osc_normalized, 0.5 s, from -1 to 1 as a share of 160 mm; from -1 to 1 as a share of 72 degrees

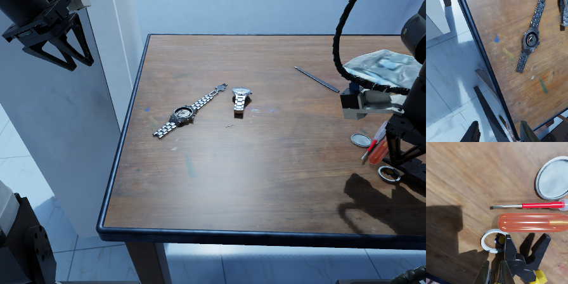R 218 -270 46, 1 -5 -100, 73 -68 4, 12. L 339 256 151, 13 -41 -90, -28 -89 37, 39. Camera -107 37 377, 74 -1 -67, -1 -100 1

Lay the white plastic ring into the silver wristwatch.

[-0.004, -0.002, -0.002, -0.001, -0.005, 0.000, 0.76, 0.000, 0.000, 0.000, 0.000, 0.000, 0.000, 0.15]
